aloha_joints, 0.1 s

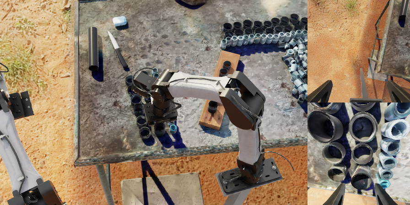R joints 43 105 76 -57 1 45, 252 -70 60, 5 5 -100, -3 -100 -5, 50. L joints 13 78 98 -83 6 10, 281 362 295, 46 1 -89, 3 -100 0, 92. Camera -361 130 1255, 50 -15 -86, -28 -96 0
[0.229, 1.354, 1.717, -1.453, 0.104, 0.179, 1.00, 0.751, 1.826, 1.334, -0.998, 0.012, 0.784, 0.54]

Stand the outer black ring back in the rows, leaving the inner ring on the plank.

[0.229, 1.354, 1.717, -1.453, 0.104, 0.179, 1.00, 0.730, 1.586, 1.277, -0.997, 0.076, 0.751, 0.66]
